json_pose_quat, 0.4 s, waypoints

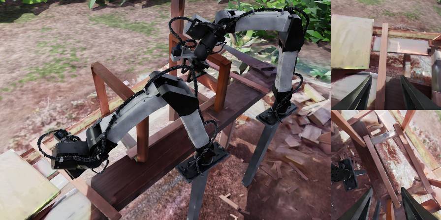R 242 134 233, 16 49 -86, 94 -33 -2, 60. L 206 640 112, 68 21 -70, 31 -95 1, 60. Camera -363 667 814, 59 -42 -69, -58 -82 0
{"right": {"position": [0.242, 0.134, 0.233], "rotation": [0.160, -0.787, -0.557, -0.212], "gripper": 0.060}, "left": {"position": [0.206, 0.640, 0.112], "rotation": [0.054, -0.910, -0.148, -0.383], "gripper": 0.060}}

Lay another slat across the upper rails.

{"right": {"position": [0.245, 0.077, 0.288], "rotation": [0.135, -0.833, -0.486, -0.227]}, "left": {"position": [0.213, 0.657, 0.071], "rotation": [0.053, -0.904, -0.121, -0.407]}}
